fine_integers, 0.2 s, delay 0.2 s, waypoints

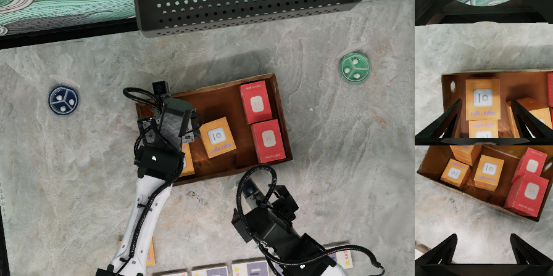R 301 -58 116, 47 24 -85, 46 -89 0, 90. L 516 107 83, 45 -2 -89, 4 -100 4, 83. Camera 406 35 1273, 4 -1 -100, -14 -99 0
30082,-5755,11616,-28269,-6863,-7996,9007,51558,10716,8341,30257,790,7135,8333

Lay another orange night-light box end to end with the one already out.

30068,-5769,11629,-28235,-6872,-8002,9072,51737,10942,8354,30387,835,7460,8394
